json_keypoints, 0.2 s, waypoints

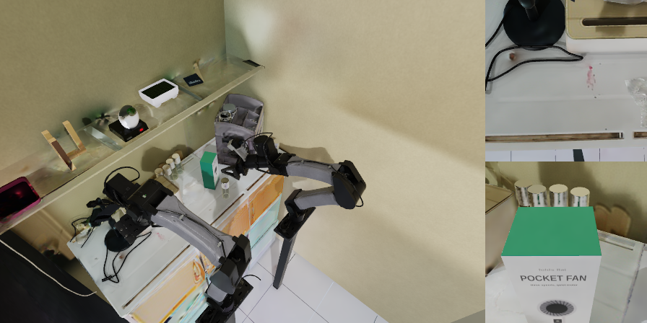R 313 -140 157, 85 41 -32, 43 -90 -1, 92. L 276 262 253, 46 -2 -89, -2 -100 2, 92. Camera -212 374 946, 45 -52 -73, -76 -65 0
{"right": {"points": [211.1, -189.3, 195.3, 289.2, -89.3, 157.2, 337.7, -190.3, 156.4]}, "left": {"points": [220.7, 265.1, 359.1, 274.9, 206.2, 253.6, 277.2, 318.2, 251.8]}}

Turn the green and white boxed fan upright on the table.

{"right": {"points": [212.1, -187.6, 201.0, 289.9, -85.8, 167.8, 340.1, -185.9, 167.5]}}
